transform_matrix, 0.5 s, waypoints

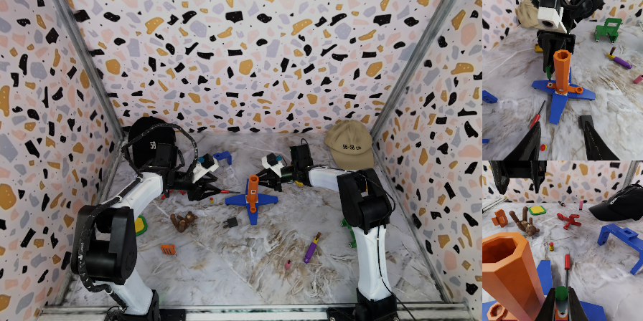R 431 -10 96, -4 97 -24, 100 4 2, 11. L 359 129 165, 22 -85 -48, -96 -27 3, 44. Camera -139 70 867, 65 -3 -76, -2 -100 3
right matrix: -0.026 0.999 -0.039 0.431 0.236 0.044 0.971 -0.010 0.971 0.016 -0.237 0.096; gripper: 0.011
left matrix: 0.157 -0.963 0.220 0.359 -0.457 -0.269 -0.848 0.129 0.875 0.033 -0.482 0.165; gripper: 0.044

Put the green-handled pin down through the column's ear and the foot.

right matrix: -0.015 0.999 -0.041 0.432 0.253 0.043 0.966 -0.007 0.967 0.004 -0.254 0.089; gripper: 0.000
left matrix: 0.156 -0.963 0.221 0.359 -0.457 -0.268 -0.848 0.129 0.876 0.031 -0.482 0.165
